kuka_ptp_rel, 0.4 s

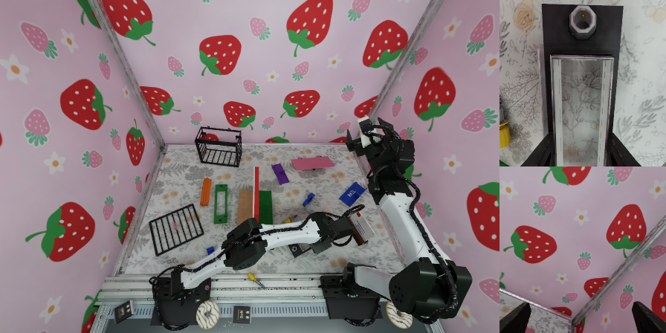R joints -7 69 60 14 -8 -34, 419 -334 423, 100 1 10, -5 -82 57, 92. L joints -76 141 125 -62 -13 -9, 164 -198 54, 26 -15 -95, -89 -42 -17, 46. Camera -117 65 878, 62 -1 -78, -1 -100 0

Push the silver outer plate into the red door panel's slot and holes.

L: PTP_REL {A1 0.02, A2 0.12, A3 3.53, A4 -3.31, A5 0.03, A6 0.02}
L: GRIP(0.2)
